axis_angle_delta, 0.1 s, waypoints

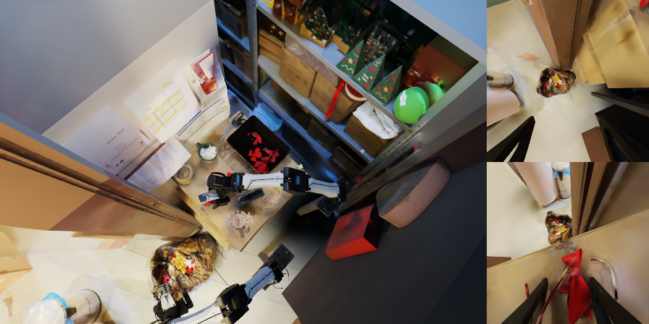R 420 216 18, 12 63 -77, 93 -35 -14, 58. L 238 600 120, 46 -20 -87, -39 -92 1, 95. Camera 189 235 1351, 19 -20 -96, -72 -69 0

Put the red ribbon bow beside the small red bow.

right position: -0.1 0.2 0.3; rotation: -0.51 0.08 0.86 0.6; gripper: 6.0
left position: 0.0 0.0 0.0; rotation: 0.15 0.84 0.52 0.6
